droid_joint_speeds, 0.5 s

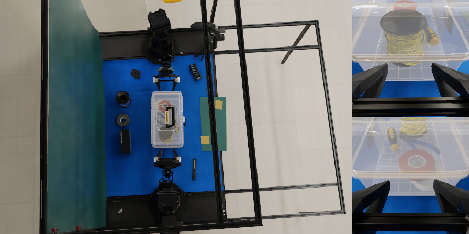R joints 18 -5 79 23 -56 -7, -25 -161 88, 5 94 -33, 100 -5 1, 61. L joints -3 -9 83 0 -56 0, -13 177 92, -4 -95 -32, -100 4 0, 61. Camera -38 548 2556, -1 -22 -98, -100 6 0

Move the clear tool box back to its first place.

[0.73, 0.22, -0.25, 0.79, -0.12, -0.24, 0.00, -1.12, 0.25, -0.19, -1.24, -0.20, 0.33, 0.00]
